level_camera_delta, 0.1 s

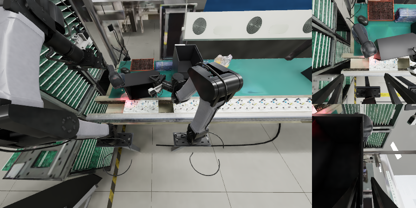R -38 411 448, -86 -1 52, 0 -100 -2, 31. L -298 265 372, 1 88 47, 100 -1 1, 92. Camera 565, -2 85 52, 100 2 0

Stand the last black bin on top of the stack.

R498507501496502499483 L500500500
